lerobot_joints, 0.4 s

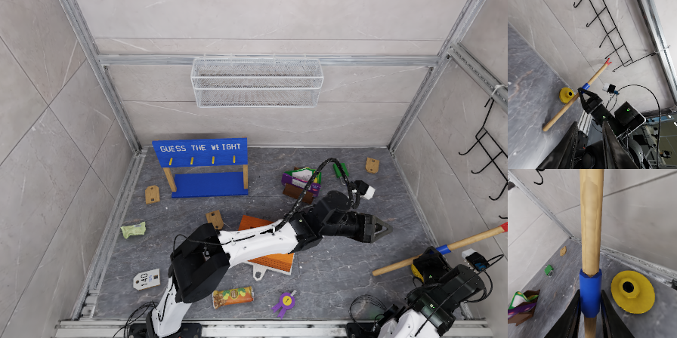R joints -55 19 10 -14 -23 25, 187 -461 141, 80 -48 -37, -60 -61 -52, 22. L joints -64 117 92 10 22 -48, 209 -274 259, 5 -97 -22, -59 -21 78, 31. Camera -121 65 891, 64 -1 -77, -1 -100 1
{"right_j1.pos": -54.8, "right_j2.pos": 19.4, "right_j3.pos": 9.9, "right_j4.pos": -13.7, "right_j5.pos": -22.5, "right_j6.pos": 24.9, "right_grip.pos": 24, "left_j1.pos": -64.2, "left_j2.pos": 117.2, "left_j3.pos": 92.3, "left_j4.pos": 9.9, "left_j5.pos": 22.2, "left_j6.pos": -47.7, "left_grip.pos": 34}

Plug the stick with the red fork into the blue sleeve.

{"right_j1.pos": -52.2, "right_j2.pos": 14.7, "right_j3.pos": 7.8, "right_j4.pos": -11.8, "right_j5.pos": -17.3, "right_j6.pos": 26.9, "right_grip.pos": 0, "left_j1.pos": -64.2, "left_j2.pos": 117.2, "left_j3.pos": 92.3, "left_j4.pos": 9.9, "left_j5.pos": 22.2, "left_j6.pos": -47.7, "left_grip.pos": 34}
